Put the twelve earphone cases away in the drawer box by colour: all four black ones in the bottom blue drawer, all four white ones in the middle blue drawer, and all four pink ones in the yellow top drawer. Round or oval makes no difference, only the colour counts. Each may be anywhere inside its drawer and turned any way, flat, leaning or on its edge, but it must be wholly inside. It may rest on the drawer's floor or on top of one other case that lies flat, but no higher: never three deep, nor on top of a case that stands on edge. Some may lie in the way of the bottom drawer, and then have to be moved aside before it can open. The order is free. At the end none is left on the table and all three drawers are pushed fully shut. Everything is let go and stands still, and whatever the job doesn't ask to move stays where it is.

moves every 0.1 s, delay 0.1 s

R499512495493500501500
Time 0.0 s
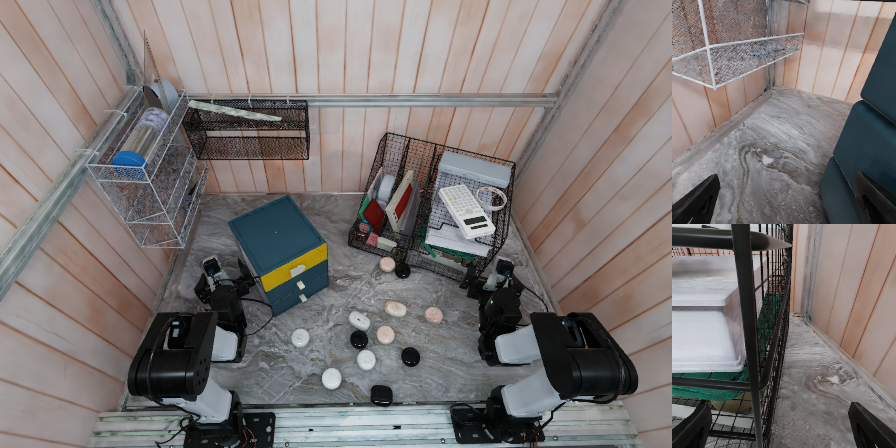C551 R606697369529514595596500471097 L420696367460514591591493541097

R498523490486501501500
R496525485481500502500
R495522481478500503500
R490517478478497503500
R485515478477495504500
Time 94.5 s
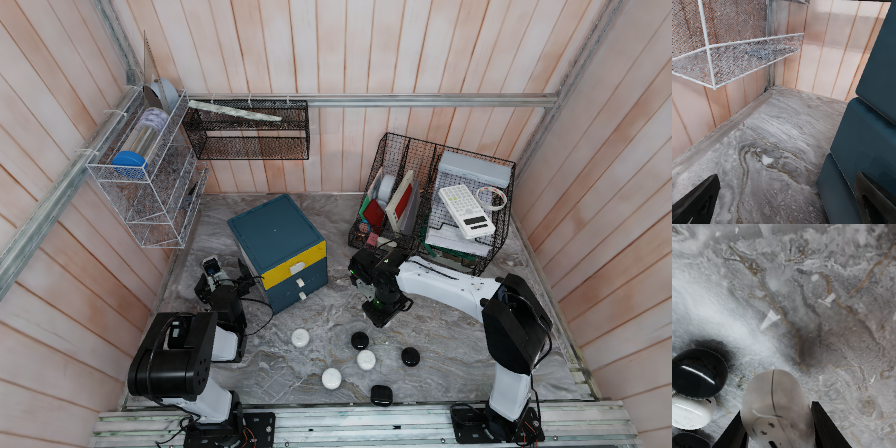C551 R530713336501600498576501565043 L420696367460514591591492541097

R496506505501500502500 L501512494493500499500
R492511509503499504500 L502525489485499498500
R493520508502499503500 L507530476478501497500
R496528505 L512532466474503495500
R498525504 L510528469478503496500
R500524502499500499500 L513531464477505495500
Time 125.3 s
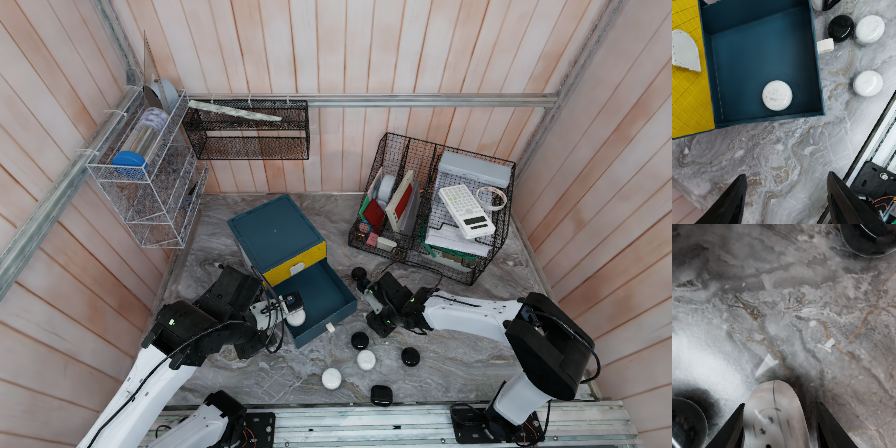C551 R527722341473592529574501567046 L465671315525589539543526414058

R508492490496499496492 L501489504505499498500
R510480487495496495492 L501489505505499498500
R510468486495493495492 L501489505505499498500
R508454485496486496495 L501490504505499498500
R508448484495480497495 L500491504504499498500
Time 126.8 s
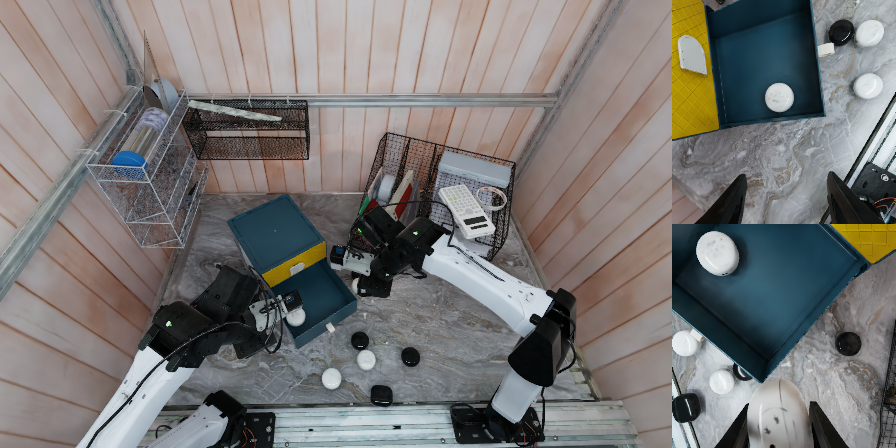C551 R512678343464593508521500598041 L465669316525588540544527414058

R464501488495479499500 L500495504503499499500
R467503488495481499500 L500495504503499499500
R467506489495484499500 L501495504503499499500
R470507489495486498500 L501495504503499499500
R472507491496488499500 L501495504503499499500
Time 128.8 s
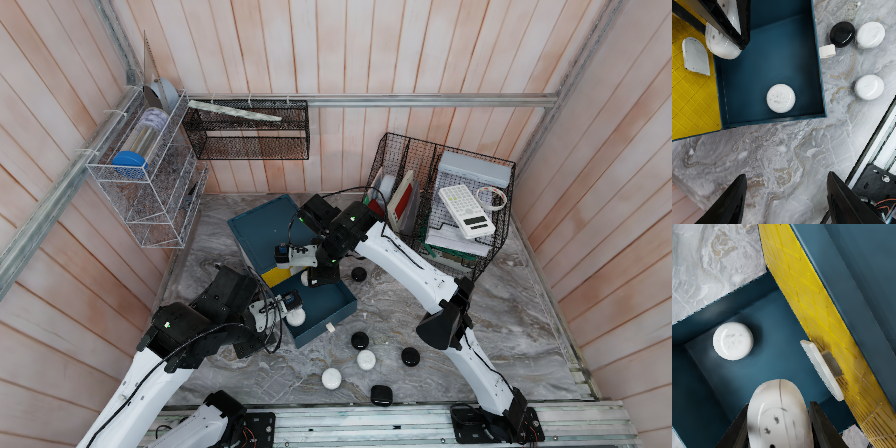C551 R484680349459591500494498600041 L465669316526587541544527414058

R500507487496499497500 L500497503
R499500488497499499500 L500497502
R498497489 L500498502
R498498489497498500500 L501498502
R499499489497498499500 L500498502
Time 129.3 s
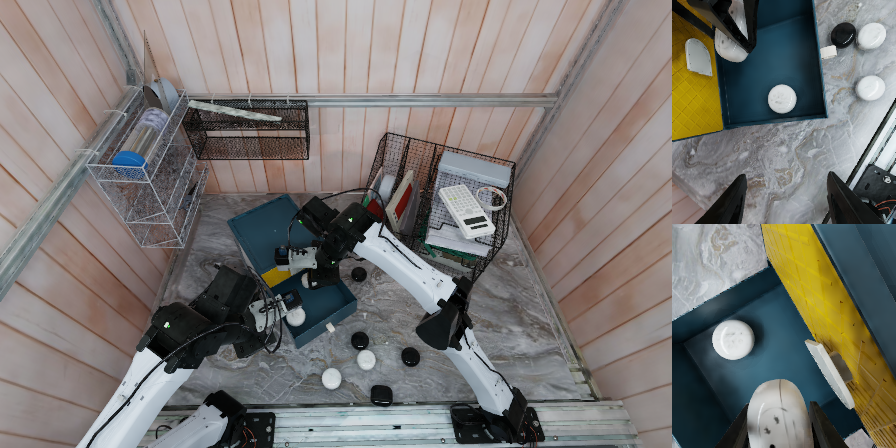C551 R484681348461592499494499600041 L465669316526587542544528415058

R499500488497499499500 L500498502
R500505488496499498500 L500498502
R500508487496499497500 L500498502
R499504488497498498500 L500498502
R499503489497498499500 L500498502
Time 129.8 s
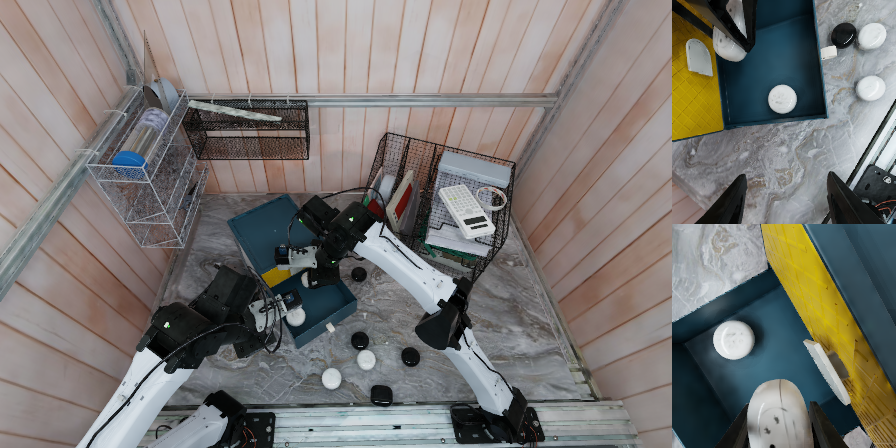C551 R484681348461592499494499600041 L465668316526587542544528415058

R499502489497499499500
R499502489497499499500
R499502489497499499500
R499502489497499499500
R492504489498499502500
R486505488499499504500
R485512487500499505500
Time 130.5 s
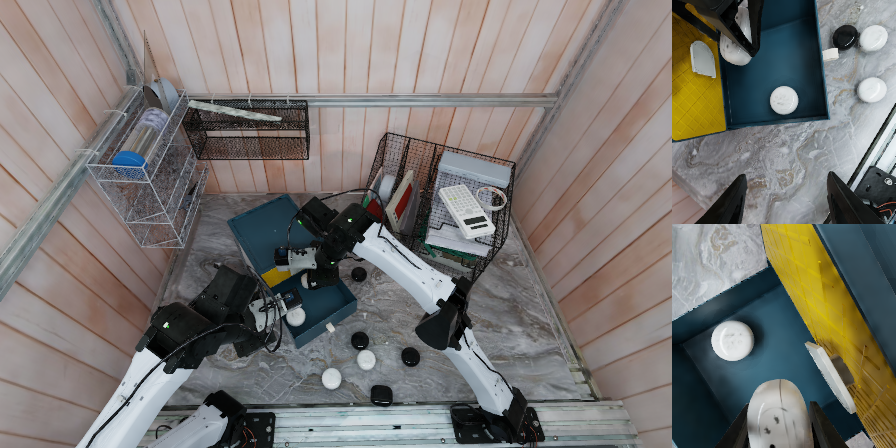C551 R483687347463593497494501600041 L465668317526587543545528415058

R485509488502499507500
R489510489502499507500
R491511491502500507500
R494513491501500505500
R496514490500500504500
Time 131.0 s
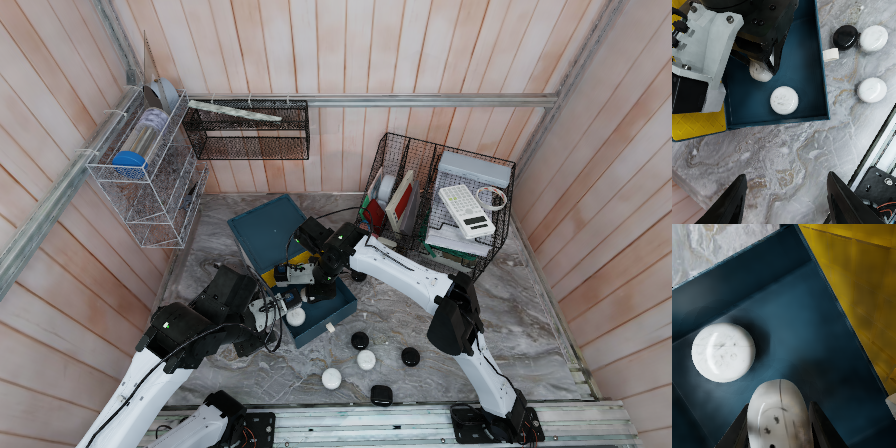C551 R483699345463593496493501600041 L465668317526587543545528415058

R496507490500499504500
R498502489499499503500
R499499488
R501501487498499500500
R502501487497500500514
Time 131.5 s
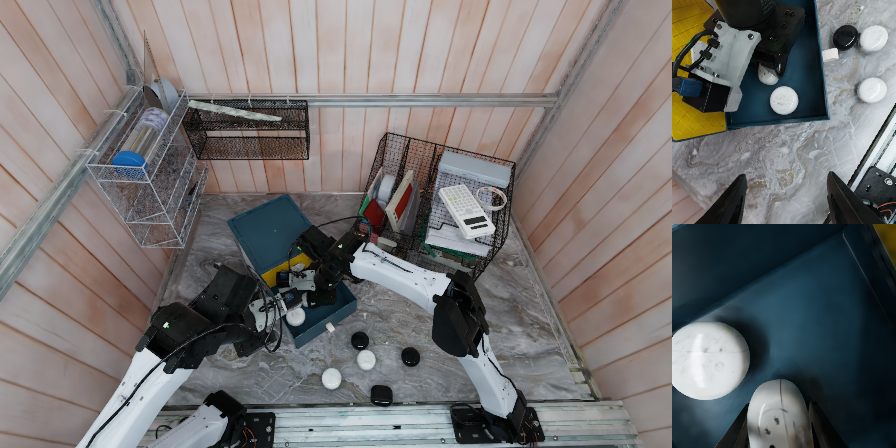C551 R482702345461592497493500600040 L465668317526587543545528415058

R503501486497500499509
R504501486496499499500
R503497486497499499500
R505490485496499498500
R507484483495499497500
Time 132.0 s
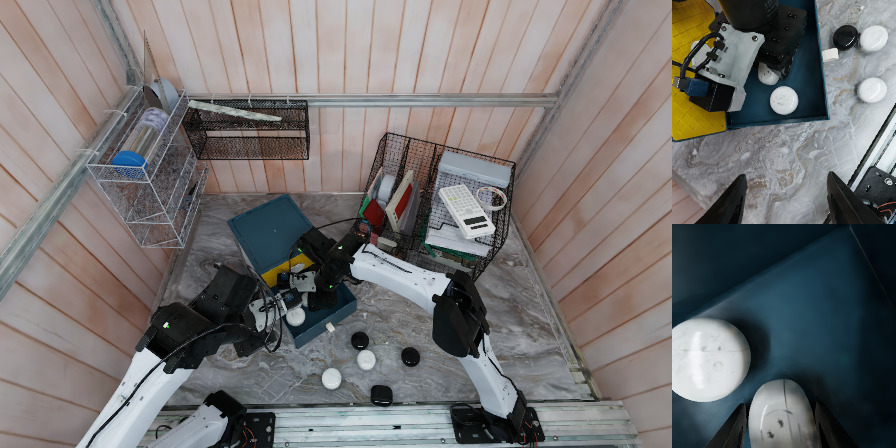C551 R483703345462593496493501600050 L465668317526587543545528415058

R509476483495499497500 L505504502500498499500
R509470484495499497500 L509507503500495498500
R515465486496498498500 L519514500499501500500
R520461489497498500500 L526521496497506503500
R520471489497498499500 L521520496496507504500
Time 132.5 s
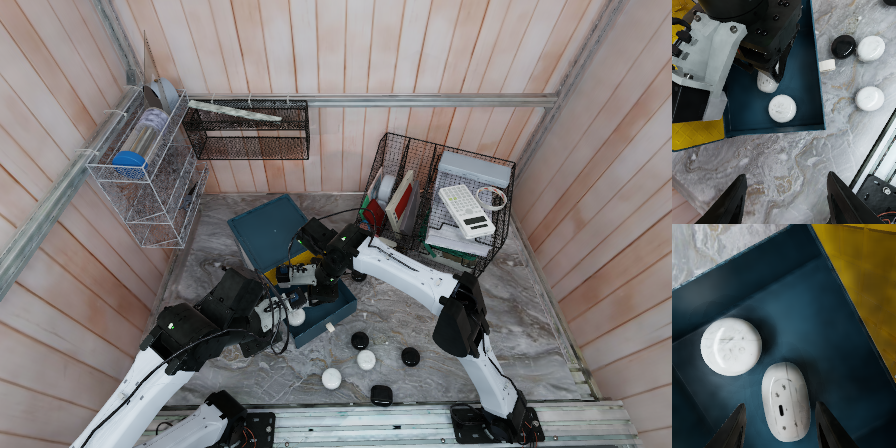C551 R484693344462593496492501600050 L471669316529586542542528414058

R529470491498499501500 L520520496495509505500
R537467494499502503500 L519519496495512505500
R537470493499502503500 L517518494496513505500
R537472496502506506500 L519520492495516506500
R536477498503509508500 L521521491495518506500
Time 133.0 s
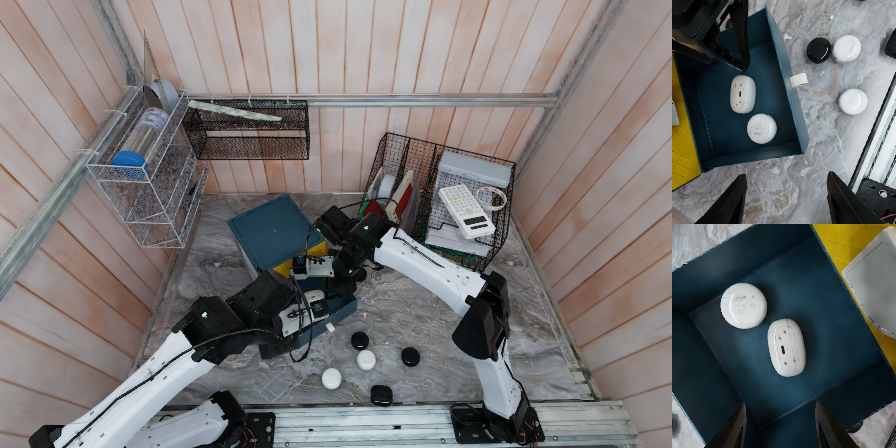C551 R498683345460592499497499600050 L479675315529589534527526407058

R535482498503510507500 L521520490495519505500
R534483506505512509500 L521521490494520505500
R534487509507513510500 L521521490494520505500
R536494509507513509500 L520520489494520505500
R536499511507513509500 L521519489495521504505
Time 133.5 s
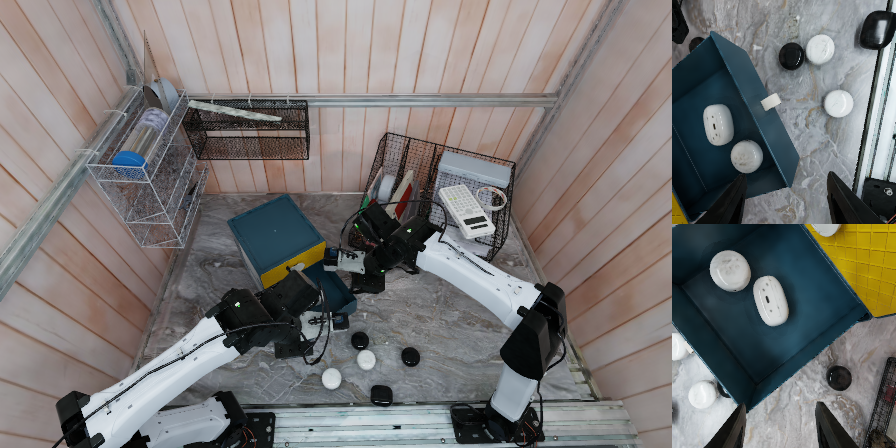C551 R513681347454588510510494599050 L487680313529593524507523403058

R535503514508513509500 L521519490495521504505
R535508514507513508500 L521518491495521504500
R533511515507512508500 L521518492495521503500
R531513515507512508500 L521516492495521503500
R531515514507512508500 L522514492495522502500
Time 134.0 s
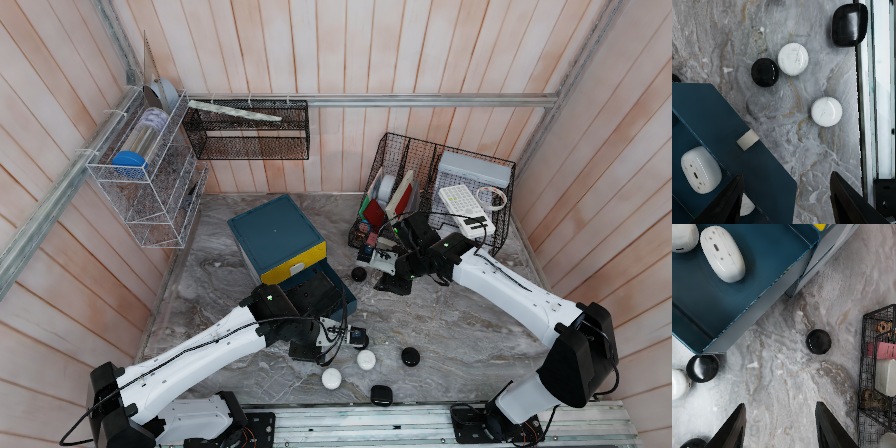C551 R529687353452584525528488595050 L495687312527595513484518403062

R519508509506508506500 L516509493496517501500
R517509507505507505500 L517510493496518501500
R518513506504507505500 L518511493495519501500
R523520502502507504500 L520513493495520501500
R525522503500506502500 L523519493494524502500
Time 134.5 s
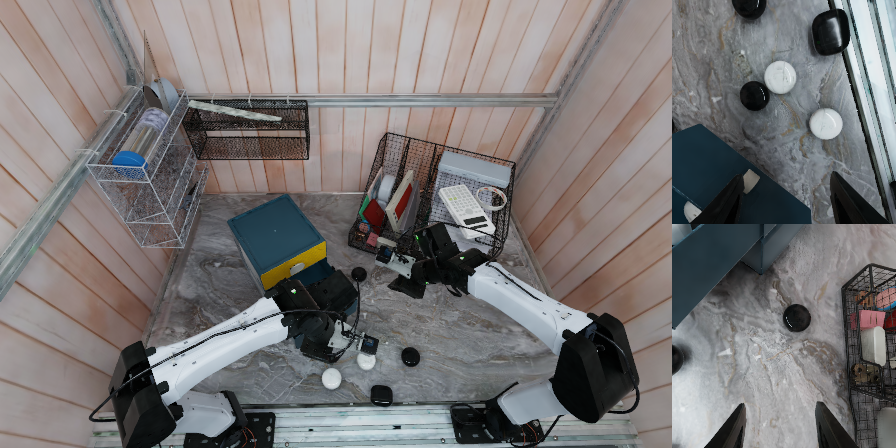C551 R540695357453582534539485591050 L502691312527596505465514407062

R521520503500504502500 L525521493493527503500
R514513503 L527524494493530503505
R509511501 L525525495492531503505
R502506498 L515517493494523502500
R499506496 L512516493494519503500
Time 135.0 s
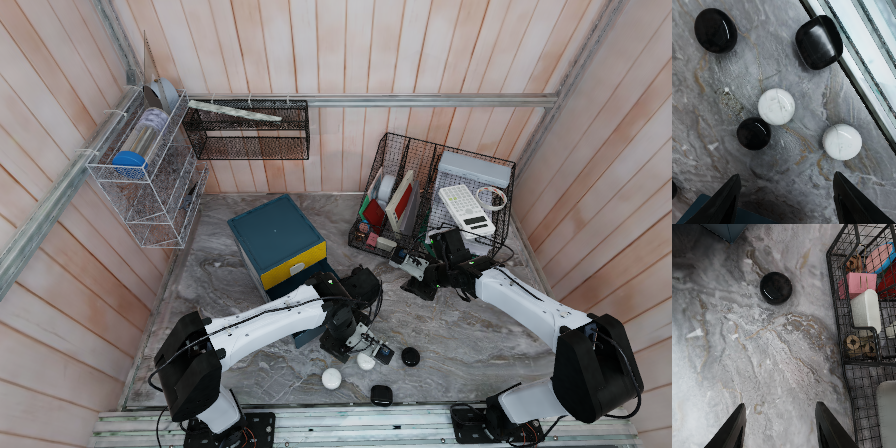C551 R547699360455581538545484588050 L512700314522597493439508421067

R498507493 L509515493494516503500
R499507493 L507516494493514504500
R499507492 L504517493493511505500
R499507492 L502515492493509504500
R499507492 L501512492494507504500
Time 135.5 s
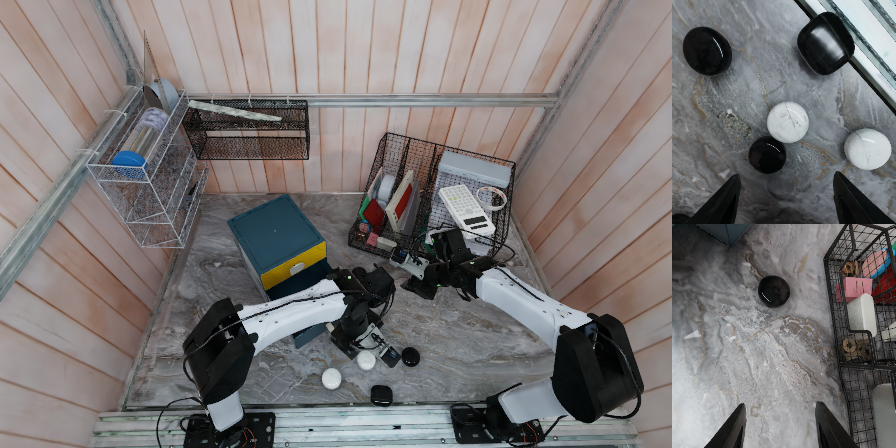C551 R546699360454580538544484588050 L517705316518598489429506430067

R499507492 L500512492494506504500
R499507492 L501511492494505503500
R499506493 L500510492494504503500
R499503496 L499511492494504503500
L498511492495503504500
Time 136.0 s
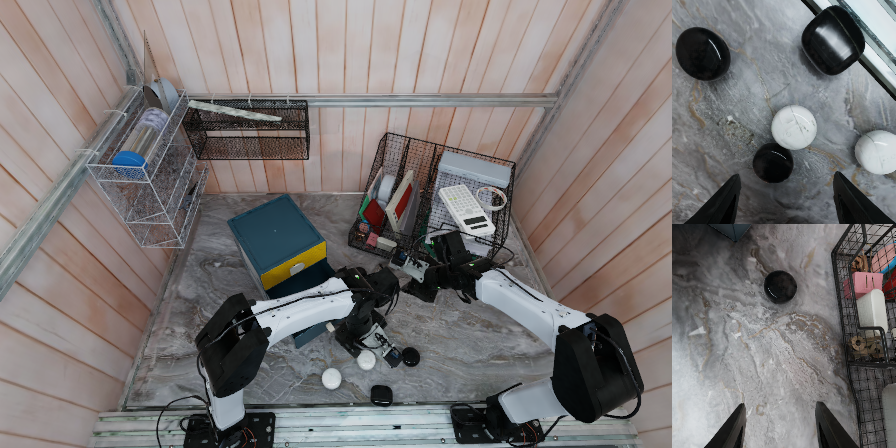C551 R546701358453581535543486589050 L518707316516598488427504432067

L498510491495503504500
L497507491495503503500
L496506491495503503500
L495505491495502503500
L495505491495502503500
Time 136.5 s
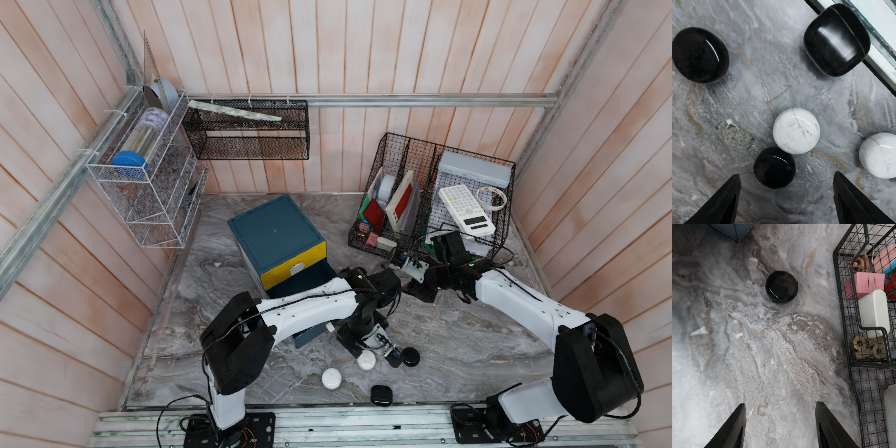C551 R546701358453581535543486589050 L519708316516598487427503432067

L495505491495502503500
L495505491495502503500
L495505491495502503500
L495505491495502503500
L496503492496502502500
L497501494497502501500
L498500496
L498500496
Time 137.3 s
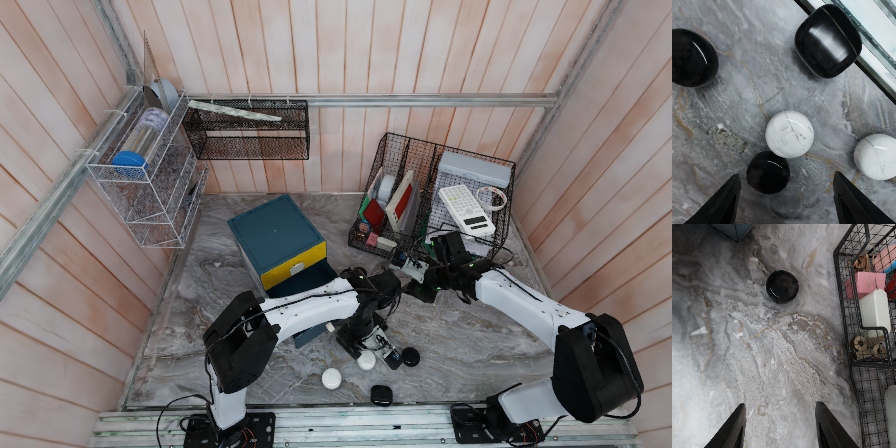C551 R546701358453581535543486589050 L518709315514598484426500433067

L498500497
L498500497
L498501497
L499500497
L498500497
L498500497
L498501497
L498501497
L498500497
L499508495499499501500
L499515493498498501500
L502526492
L503535491498497501500
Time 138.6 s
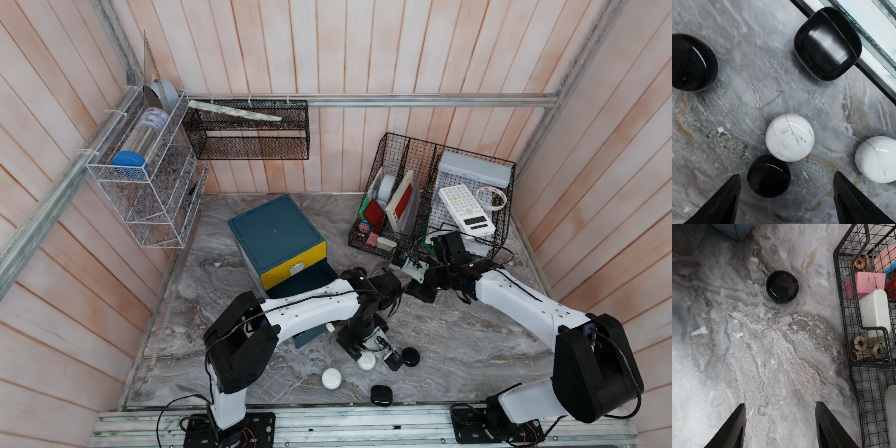C551 R546701358453581535543486589050 L519711314514598484425500434067

L503535491498498501500
L501531491499498501500
L500523493499498501500
L498518494
L497514495498498502500
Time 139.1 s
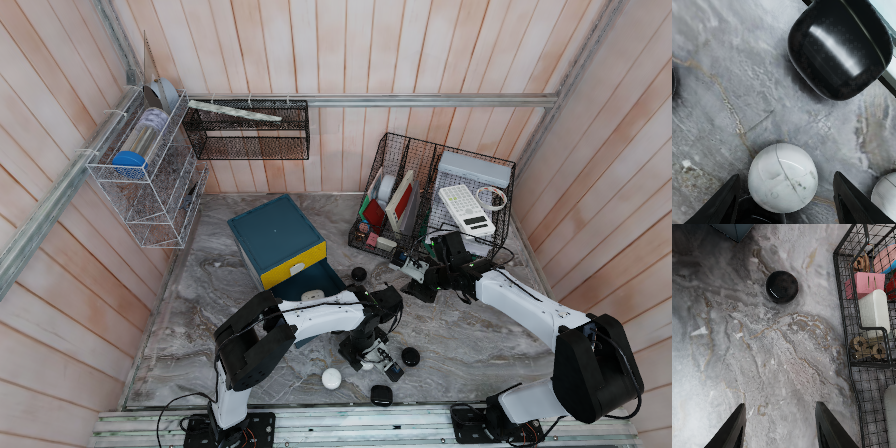C551 R546701358453581535543486589050 L519722312512598483425498433067

L495512495498498502500
L495509495498499502495
L494507495498499502495
L494506494498499502492
L494506494498499502492
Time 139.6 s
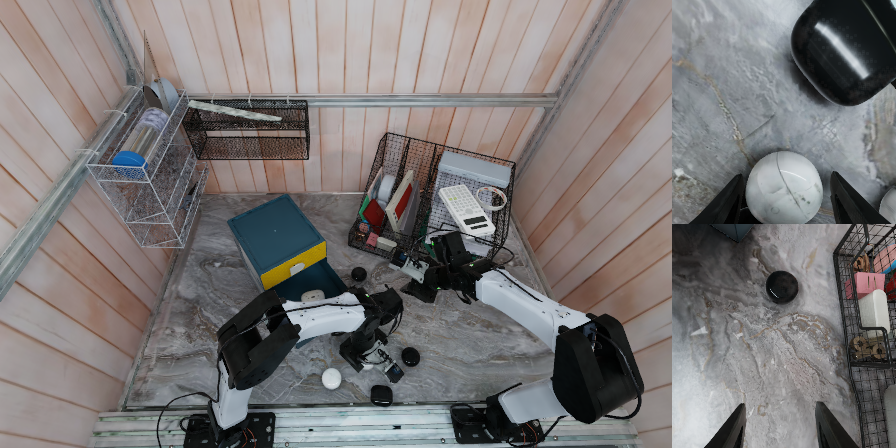C551 R546701358453581535543486589050 L519723312512598483426498433058

L493507494498499502492
L493507494498499503492
L492497493498499503492
L492488493497499503492
L487476493497500504492
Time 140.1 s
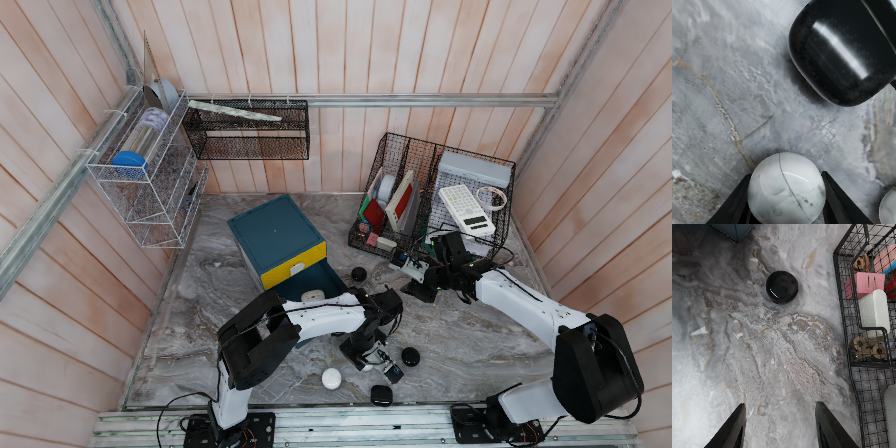C551 R546701358453581535543486589050 L519723311511598482425496433049

L485464494497501504495
L481450496499502502495
L475441497500504500506
L471434498501506500500
L467433499501507500500
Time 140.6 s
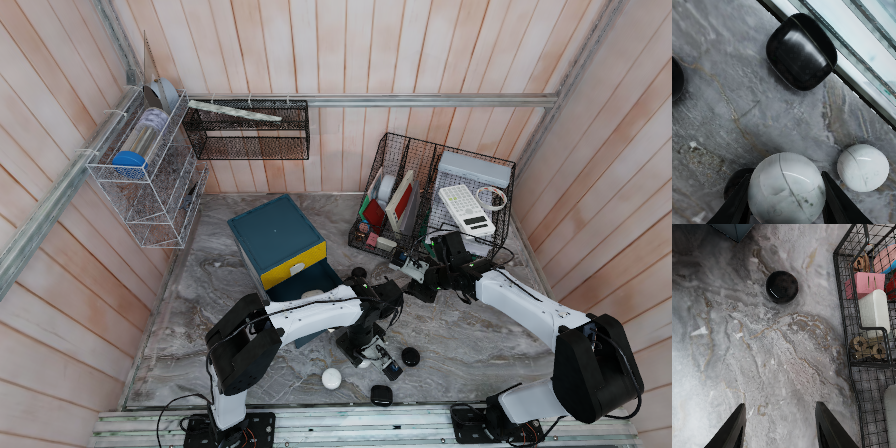C551 R546701358453581535543486589050 L515707310510598482423496436048

L465436502502508500500
L461439505502509500500
L457449514503509499500
L455458522504509498500
L458474524504507498500
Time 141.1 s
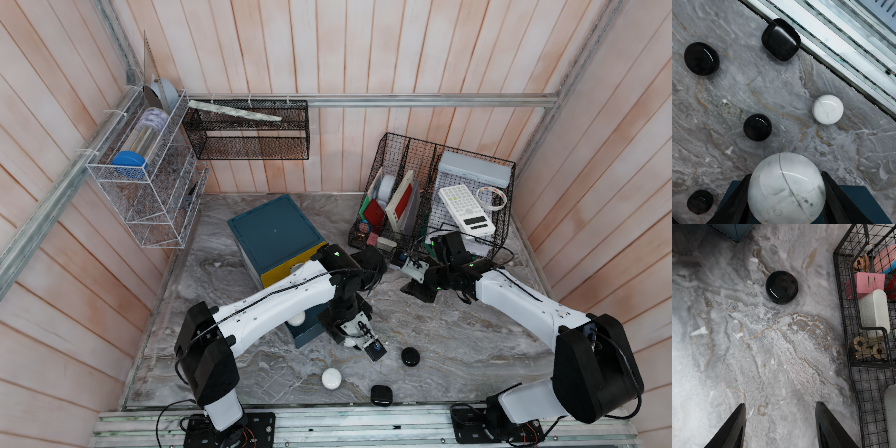C551 R546701358453581535543486589050 L505685317515598485419503442048

L466485521503505498500
L475492516503504499500
L483493511503504499500
L486494509502503499500
L487495508502501499500
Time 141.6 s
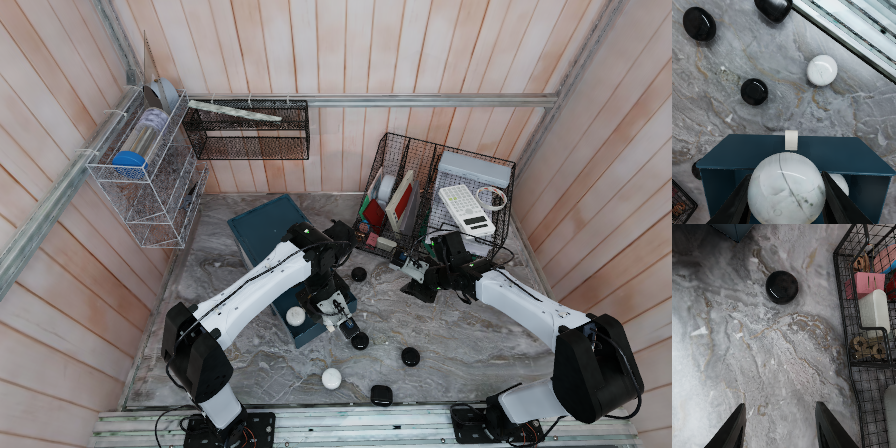C551 R546701358453581535543486589050 L496682325516598488417507445048

L488497508
L489498506
L490498506
L492498504
L493499505501499499500
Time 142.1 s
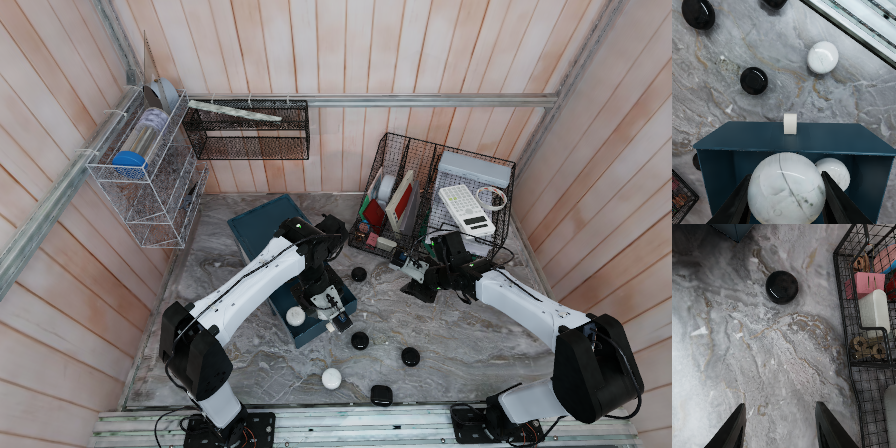C551 R546701358453581535543486589050 L493682328517598489417508444048

L494500506
L494500506
L496500503
L497500501
L498500501
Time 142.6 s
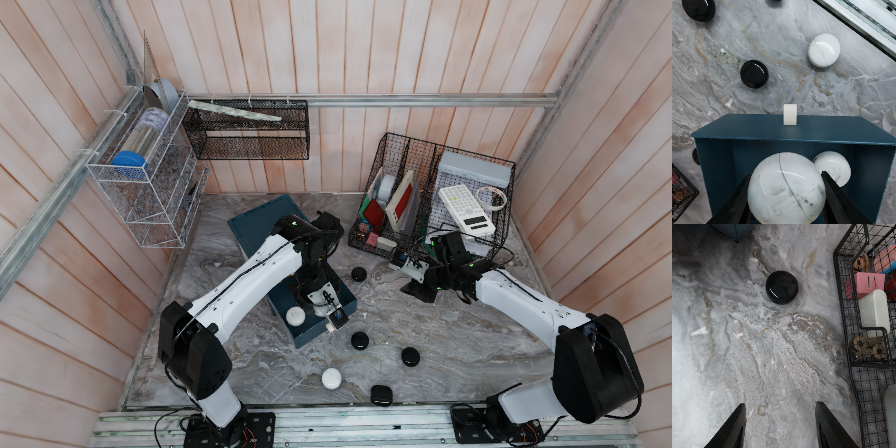C551 R546701358453581535543486589050 L492682330518598489418509444048

L498500500
L498500500
L498500500
L498500500
L498500500
L498500500
L498500500
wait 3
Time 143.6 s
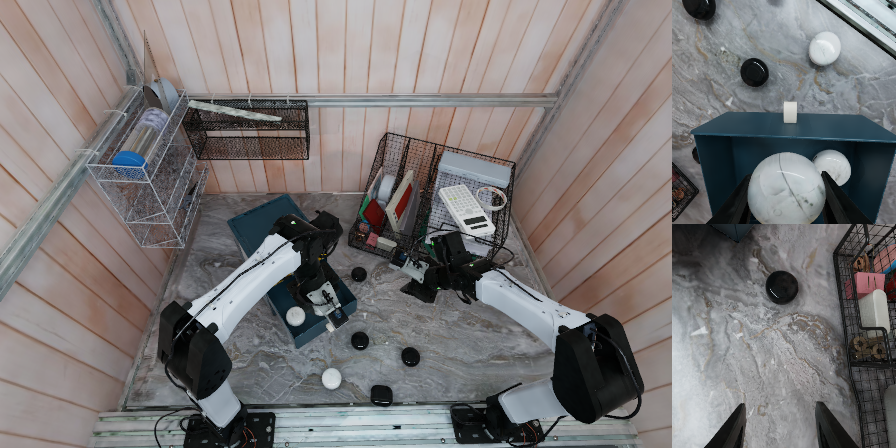C551 R546701358453581535543486589050 L492682330518598490418509444048

hold
L497502505501499502500
L494504511502497503500
L491507518504491506500
L490509524506487509500
L488513529506483512500
L486515532507480514500
L487515532507481513500
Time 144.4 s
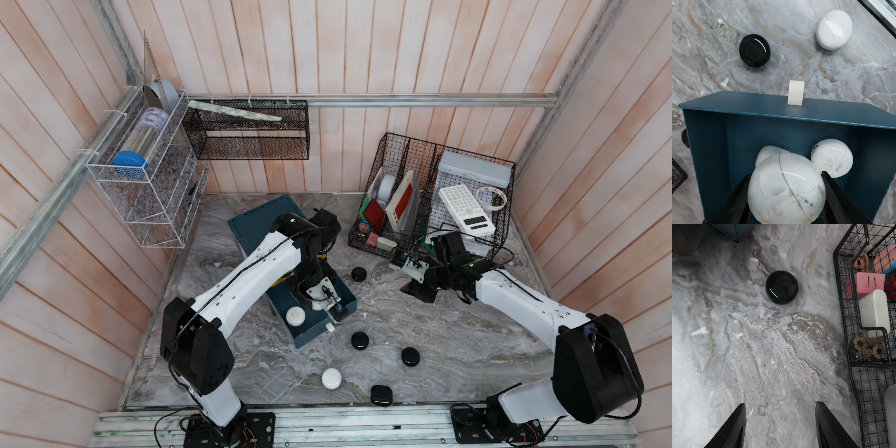C551 R546701358453581535543486589050 L489686337511599495425505434048

L489513530507483511500
L491516523505487509500
L492519517504490508500
L494519511502493506500
L495520505501496505500
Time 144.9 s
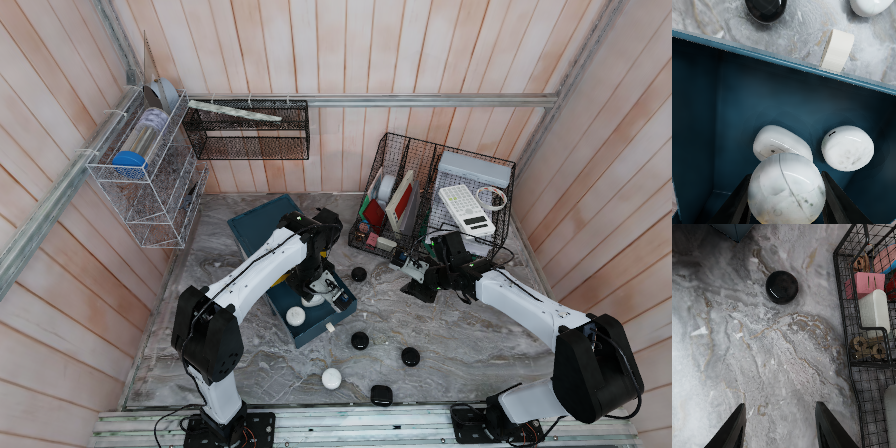C551 R546701358453581535543486589050 L486692343502600499435501424048

L496517504500497505500
L496513503500498504500
L496508503500498504514
L495506502500498504510
L495505500500498504505
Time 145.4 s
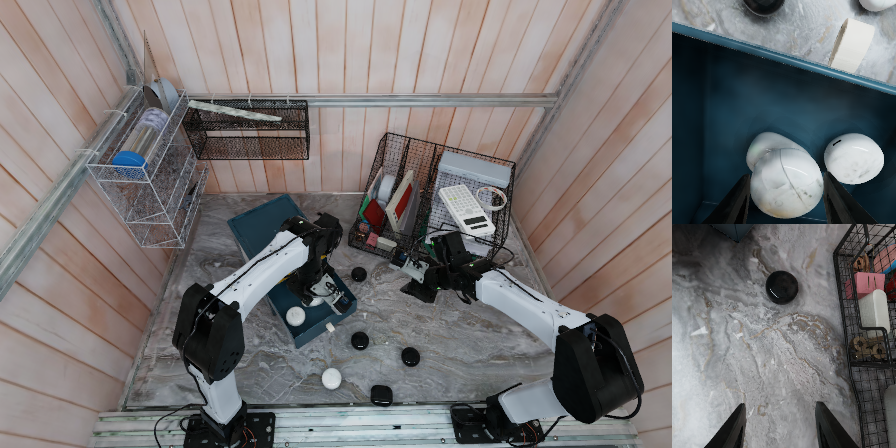C551 R546701358453581535543486589050 L486694343502600499435500424060

L494505500499498505500
L493498498498498505500
L492490496497498506500
L495477492499495505500
L499468489500493504500
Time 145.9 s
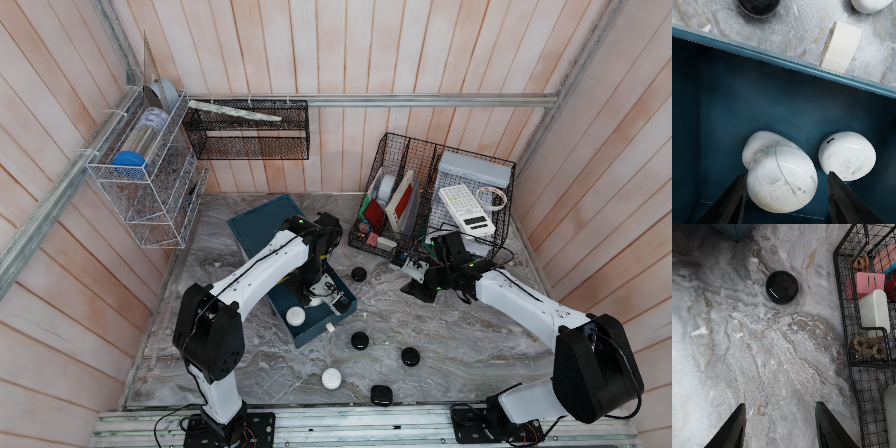C551 R546701358453581535543486589050 L485692342501600497436499423058

L503472476501487504500
L507477464502482503500
L505484463502482503500
L504488462502479502500
L505491462502476502500
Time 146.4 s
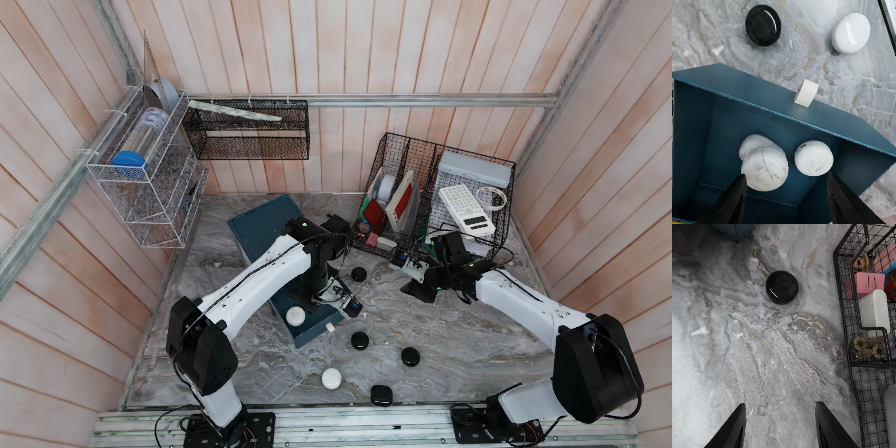C551 R546701358453581535543486589050 L490683331502600499447500415058

L504495469502478502500
L507495466502479502504
L507496465502477502500
L508496463502477502500
L513501464502478500500
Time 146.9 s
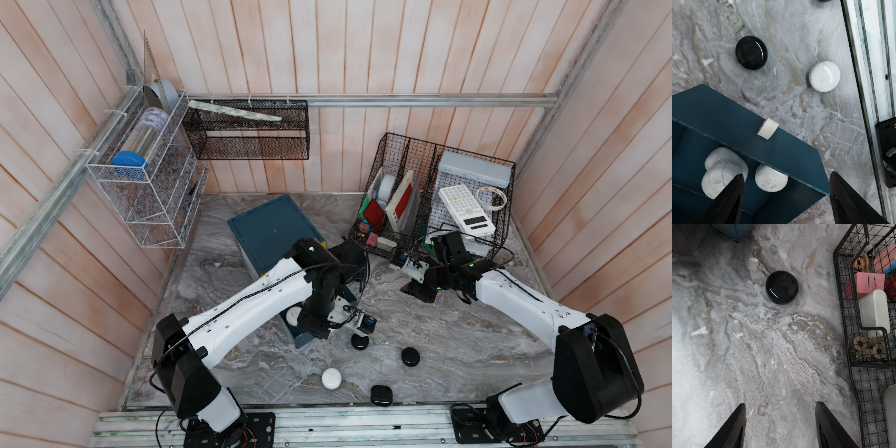C551 R546701358453581535543486589050 L495682316502600499467500406062

L517506468502478499500
L519510472502479498500
L520520479503480496505
L517529485504481495505
L515533489504482494500
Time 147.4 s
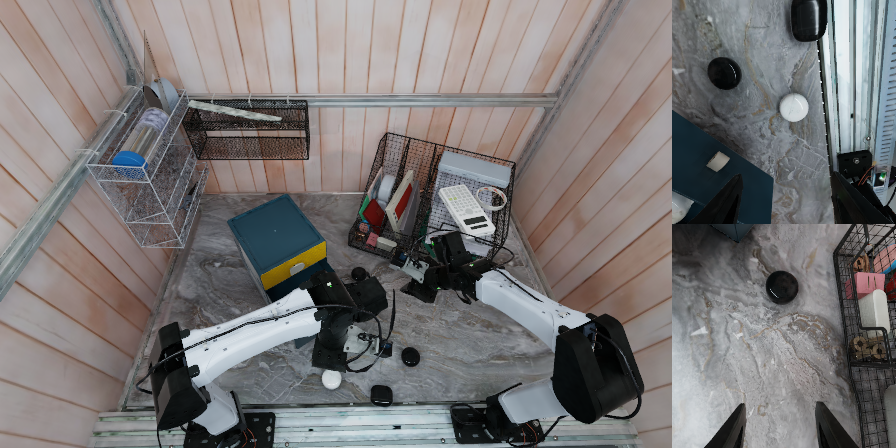C551 R546701358453581535543486589050 L500689303502600498485499401066

L510534496504484495500
L507531501504487496500
L503527504503489497500
L503520505503492497500
L502515506503494498500
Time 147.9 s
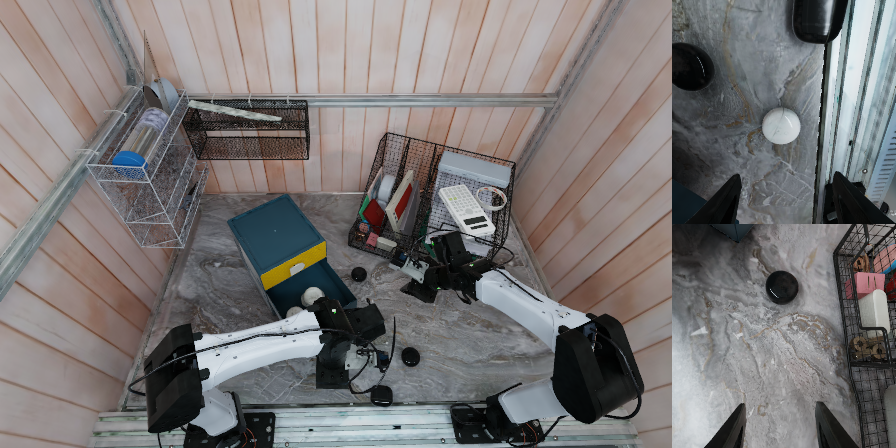C551 R546701358453581535543486589050 L499702300501600498499498400066

L501512506503496499500
L500511506502497499500
L499511506502497500500
L498510505502498501500
L499509504
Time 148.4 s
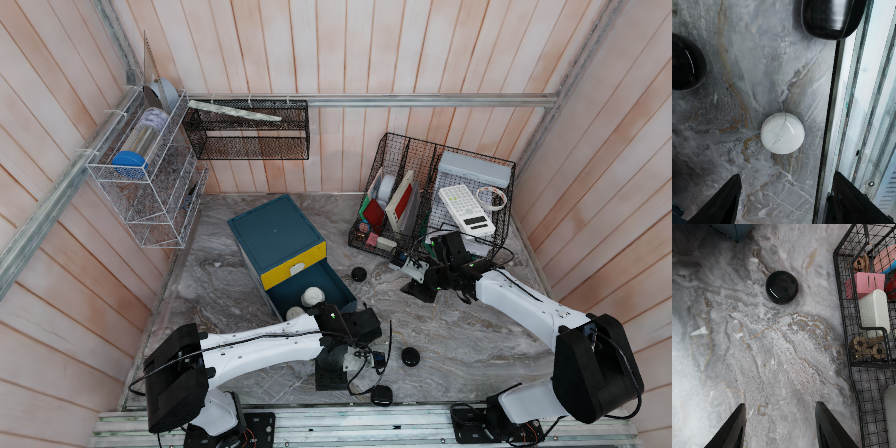C551 R546701358453581535543486589050 L498707301502600498501498400066

L499507504
L498508504
L497509505501499502500
L498508504
L499506504
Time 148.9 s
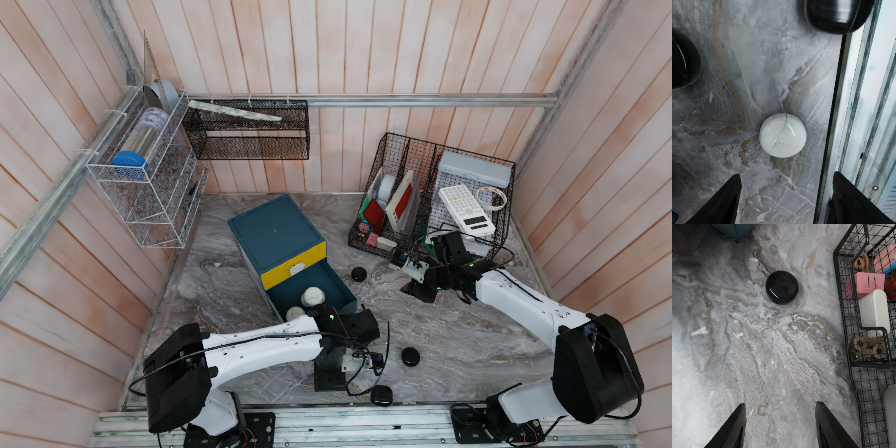C551 R546701358453581535543486589050 L498709301501600498502498400066

L500505503
L500505503
L499504503
L499504503
L499504503
L499504503
L499504502
L499504502
L499503502
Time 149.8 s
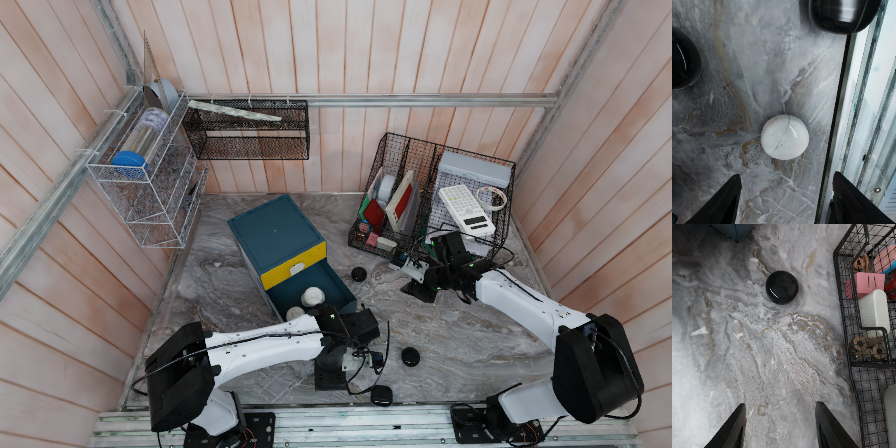C551 R546701358453581535543486589050 L498709301501600498502498400066

L500502502
L499501502
L499501502
L499501502
L499501502
L499501502
L499501502
L499501502
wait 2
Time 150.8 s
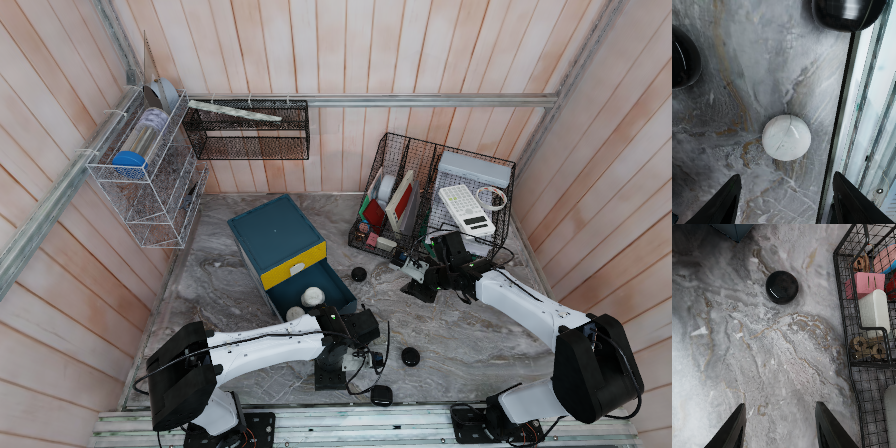C551 R546701358453581535543486589050 L497710301500600499502499400066

hold
hold
L504504502501499498500
L509508503502499496500
L510518503502499496500
L511525502502499497500
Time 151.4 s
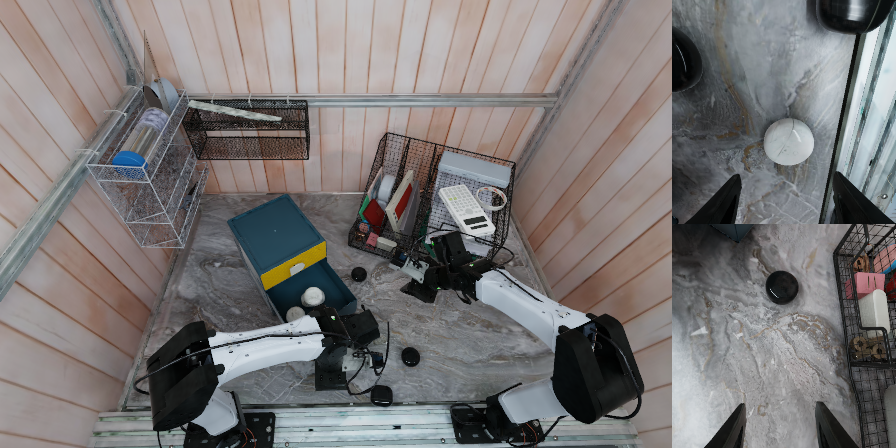C551 R546701358453581535543486589050 L498712302502600500502500400066

L507527500
L505524500501499499500
L504516500
L504512500500499499500
L503507499
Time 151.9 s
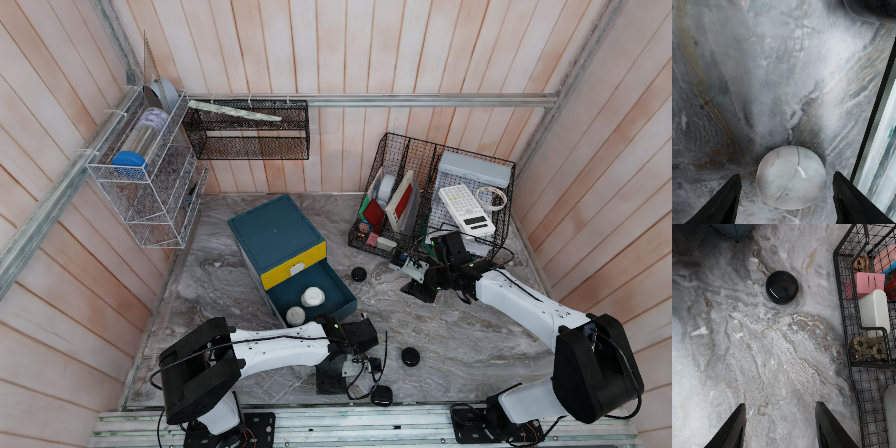C551 R546701358453581535543486589050 L498722302500600500502500400066

L502505499
L501502498500499500495
L501501498500499500495
L501501498500499500492
L502500498500499500492
